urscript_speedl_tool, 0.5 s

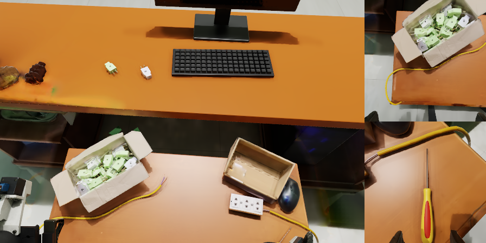R 271 778 -32, 40 84 38, 70 -2 -71, 46. L -296 537 39, 0 88 47, 100 0 -2, 93. Camera 850, 1 89 46, 100 -1 0

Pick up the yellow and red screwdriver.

speedl(in_tool([-0.011, 0.003, 0.094, 0.01, -0.01, 0.01]), a=5) # right
rq_move(129) # right
speedl(in_tool([0.000, 0.000, 0.000, 0.00, 0.00, 0.00]), a=5) # left
rq_move(0) # left
